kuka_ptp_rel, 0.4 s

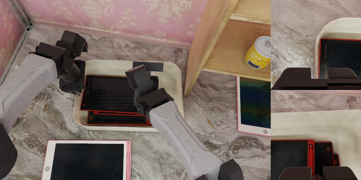R joints 38 142 120 -35 18 24, 481 16 32, 61 7 -79, 13 -99 1, 0. L joints -8 127 108 -58 -5 -17, 439 247 65, 24 5 -97, 17 -99 -1, 2. Camera 165 -6 775, 42 8 -91, 19 -98 1

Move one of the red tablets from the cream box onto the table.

R: PTP_REL {A1 -1.06, A2 -9.80, A3 -14.73, A4 13.67, A5 -5.13, A6 3.56}
L: PTP_REL {A1 0.02, A2 -0.16, A3 -0.25, A4 0.22, A5 0.52, A6 0.33}
L: GRIP(0.0)
